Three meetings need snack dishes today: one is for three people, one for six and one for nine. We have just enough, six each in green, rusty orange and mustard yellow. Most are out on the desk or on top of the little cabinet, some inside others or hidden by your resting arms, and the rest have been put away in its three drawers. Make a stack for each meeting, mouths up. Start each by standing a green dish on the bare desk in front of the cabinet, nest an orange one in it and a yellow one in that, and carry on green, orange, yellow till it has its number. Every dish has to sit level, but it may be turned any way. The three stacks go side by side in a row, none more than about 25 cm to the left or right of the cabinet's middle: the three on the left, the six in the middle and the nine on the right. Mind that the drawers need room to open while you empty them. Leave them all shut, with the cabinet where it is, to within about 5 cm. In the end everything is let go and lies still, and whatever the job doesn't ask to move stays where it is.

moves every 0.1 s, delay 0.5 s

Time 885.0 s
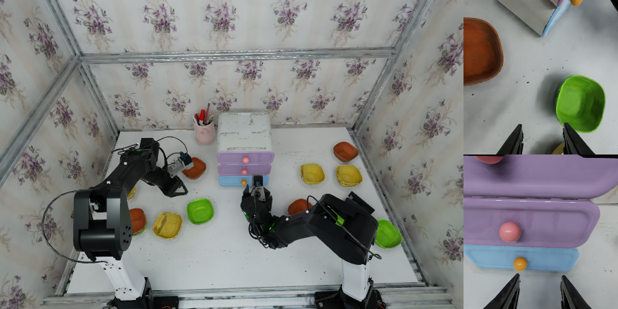C550 R520700380498528596600499503047 L458697376552584514557477421044

R493506500 L510498491493506496500
R494506500 L510497492493506496500
R494506501 L510497492493506496500
R495504501 L510497492493505496500
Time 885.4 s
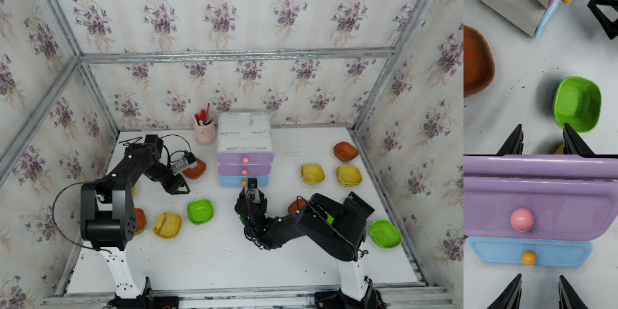C550 R517704380498529596600498503042 L459697375554584506551474418044

R496500501 L508497491494504496500
R497498501 L507497491495503496500
R498497501 L507497491495502496500
R498497501 L506497492495502496500
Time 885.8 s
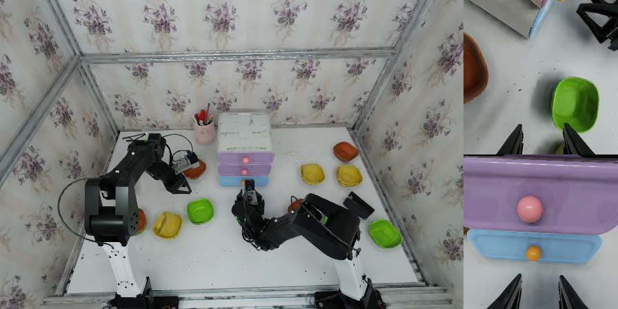C550 R515707380498530595600497503042 L461697376554584502547471417044

R499498501 L506497492495502496500
R498498501 L505497494496501497500
R499498501 L504498495498501498500
L503498497
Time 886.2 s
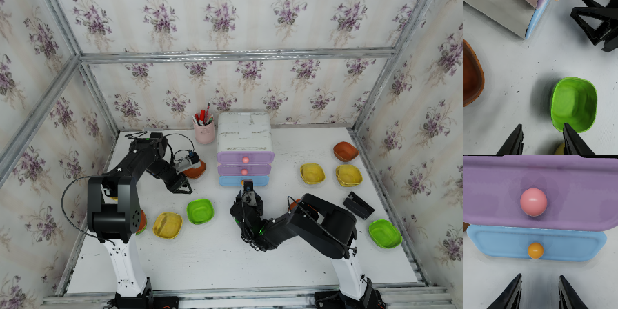C550 R515707380498530595600497503042 L461698376554584499546470416044

hold
hold
hold
hold
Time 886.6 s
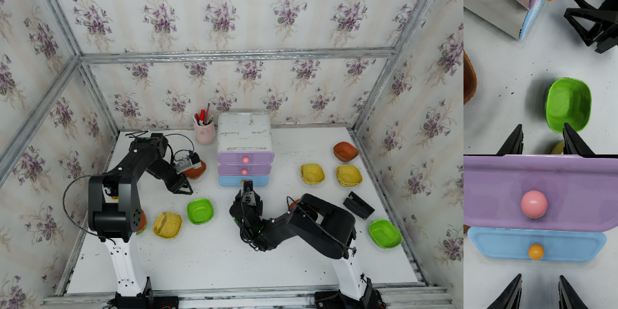C550 R514707380498529596600498502042 L463697374557582496544466417044

L500508503505499500500
L501517505510499500500
R494506512498498499500 L502524499508499500494
R489512523498496498500 L503520495507499500494
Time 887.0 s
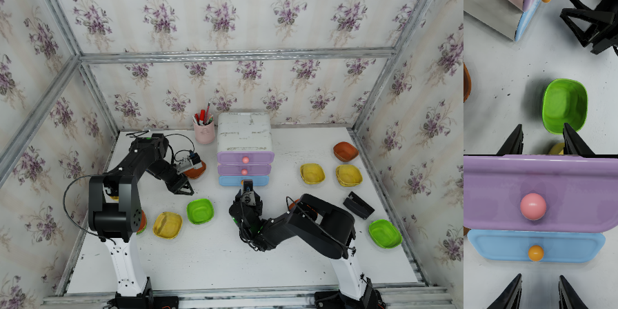C550 R514707380499529596600499501042 L463697373557582495543465417044

R492511532498498498500 L504514495505499500495
R502509535498500498500 L503511492503499500500
R505503524 L502505494501499500488
R503501513 L501501496501498500489
R499504502498498497500 L500500501500498500468
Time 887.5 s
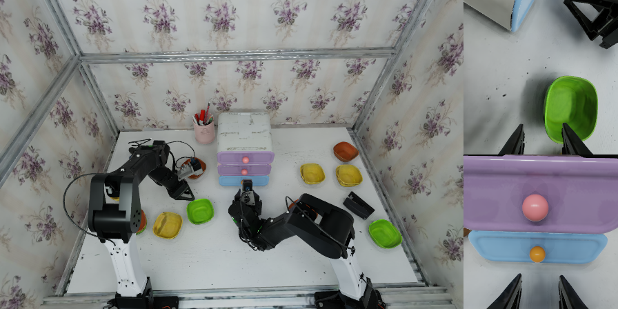C550 R512707382498528596600500502042 L464705371557582496542466416038

R499504500498498497500 L500503502499498500474
R499504501498498497460 L500502502499498500491
R499504501498498497460 L500502502
R502502502500500499477 L500502502
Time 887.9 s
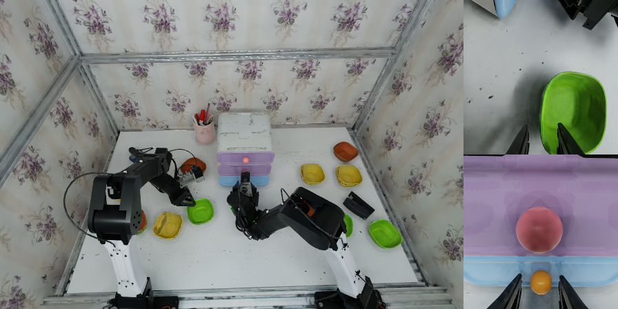C550 R512708391500528596600500499042 L464709368557582495542466416026

R504500502500502500477 L500502502
R505503489500502500477 L499490494496501501496
R506507476499503499490 L498478486493502501496
R508508463499503499490 L498466485493505501496
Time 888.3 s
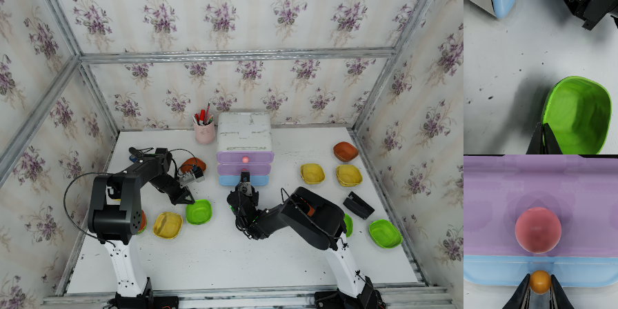C550 R512708391501528596600500499023 L465709368558582495542465416004

R509508454498503498490 L498460484495508501496
R511509451497503498490 L499458488500509501496
R512510451497503497490 L499459491505509500496
R513511451496503497490 L499468481505509500496
R515512451496503496490 L498475472505508501496
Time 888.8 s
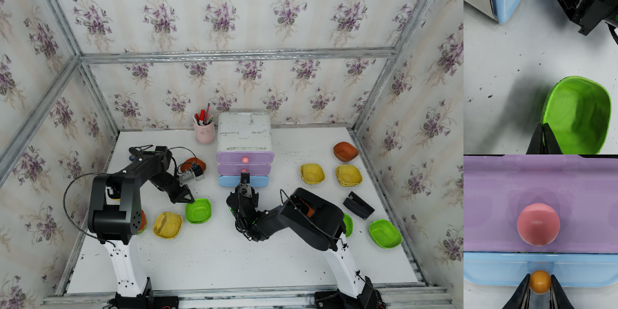C550 R512708386502527596600500498023 L464705367557581491541462417004

R514511452496502496490 L501483462503507501496
R513511453496501496490 L503492455500507501496
R508508456496498496490 L507497455500507501496
R503506459496496497490 L509498459501507501496
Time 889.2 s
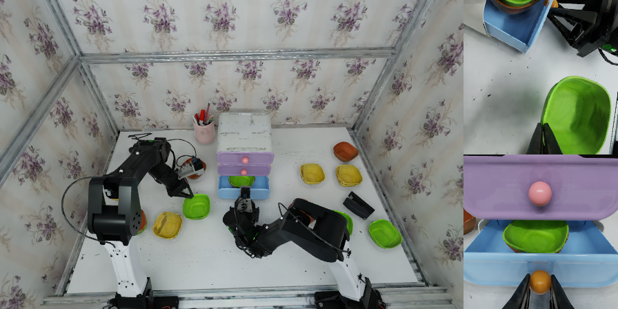C550 R512708372502526596600500498023 L465694366557581489534464413004

R503506471496496497490 L506498472502506501496
R503506483496497497525 L506501479503506501496
R503506491496497497525 L505505481503505501496
R503505493496497496522 L505508478502505501496
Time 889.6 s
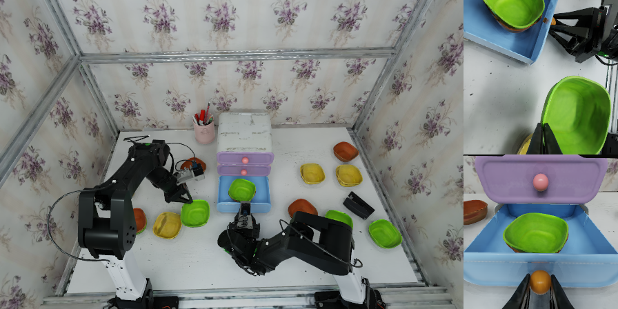C550 R512708358502526597600501498023 L467691355557581486528465411004

R504503496497498497500 L504504484503505501496
R505501498497498497500 L501505491503503501496
R504499499498499498500 L499507494503503501496
R503496500 L498510493502503501496
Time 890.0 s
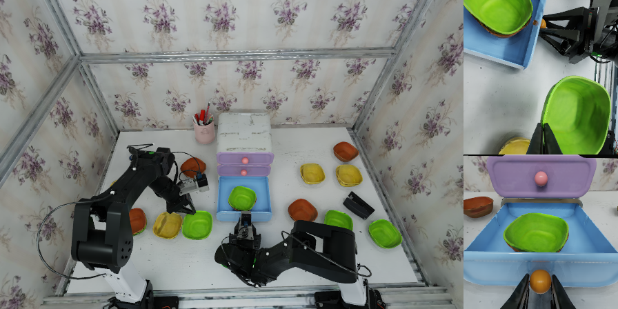C550 R511709351501526597600500499047 L470691347556581482523464409004

R502495501 L498509494502503501496
R502494502 L498509495502503501496
R502494503 L499509494502503501496
R501494503 L499510494501503501496
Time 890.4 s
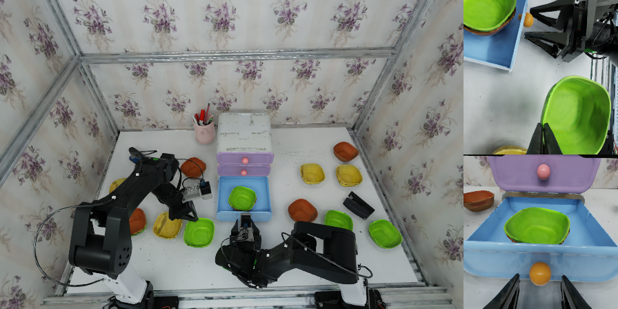C550 R512710351500528596600498501047 L471693343555581480520464409004

R501495502 L498507495
R501496502 L498505497
R501496502 L497504497
R501496502 L497504496
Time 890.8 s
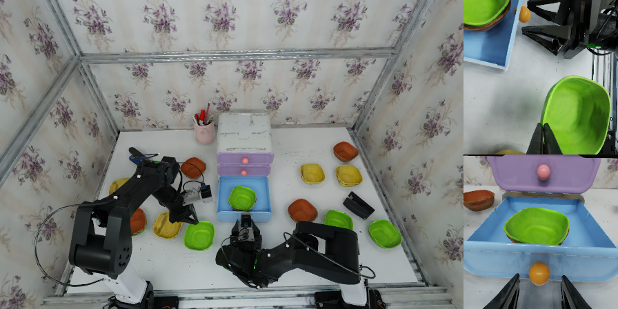C550 R512709351499529596600498501047 L472695341555581479518464408004

R502496502 L497504496
R502498501 L497504496
R502500501 L497503497
R502501501 L498501499
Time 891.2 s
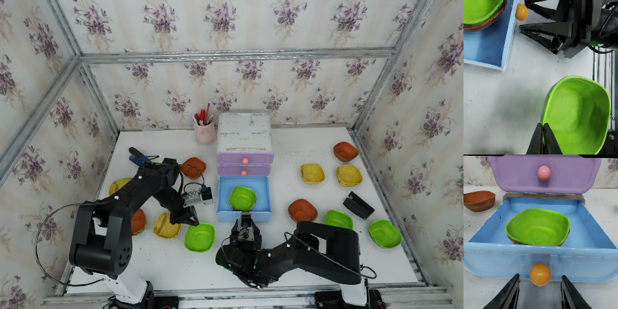C550 R512709350499529596600499501047 L472696341555581479516465408004

R502501501
hold
hold
hold
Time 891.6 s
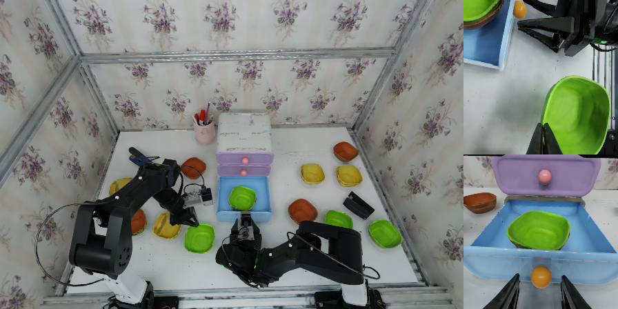C550 R512708351499529596600499502047 L472697340554581478516464408004

hold
hold
hold
hold
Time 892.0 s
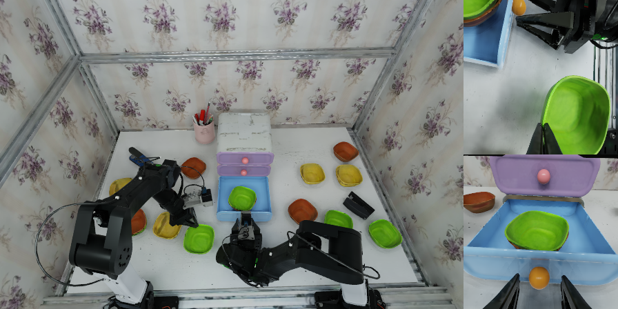C550 R512708351499529596600498501047 L471698340554581478516464408004

hold
hold
L500510506501493503496
L500521512501487505496
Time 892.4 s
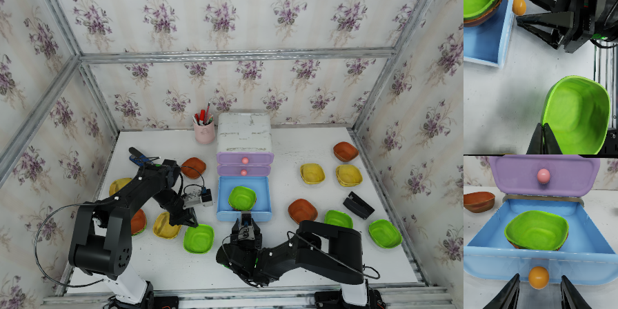C550 R512708351499529596600498501047 L471697340554582478516465408004

L500527510501487505496
L501528508502490503496
L500528501499493502496
L498529494495496502496
L499520496496497502496
L499513499497498502496
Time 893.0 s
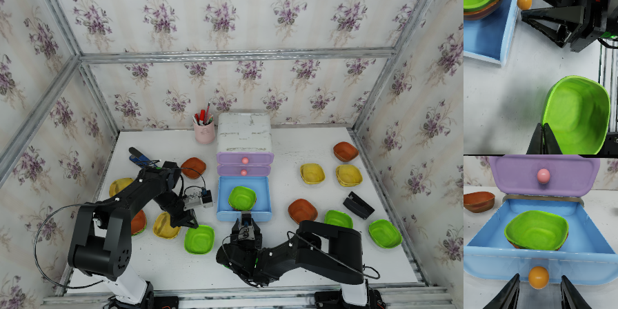C550 R512708351499529596600498501047 L471702341552583482523466409004

L500504503500498501523
L501500504502498500523
L500500504501498500518
L500500502
